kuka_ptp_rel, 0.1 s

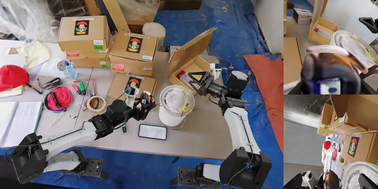R joints -8 81 64 -6 -65 51, 384 -202 303, 52 84 -17, 16 -29 -94, 82. L joints -47 71 40 15 -1 -26, 281 1 218, 67 -69 -29, -56 -72 41, 74. Camera -81 -5 916, 50 3 -86, 9 -100 2

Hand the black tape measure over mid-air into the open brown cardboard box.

R: PTP_REL {A1 1.13, A2 -1.20, A3 -2.16, A4 3.51, A5 -0.30, A6 4.33}
R: GRIP(82.4)
L: PTP_REL {A1 -0.04, A2 1.45, A3 0.05, A4 2.58, A5 0.62, A6 0.57}
L: GRIP(60.7)
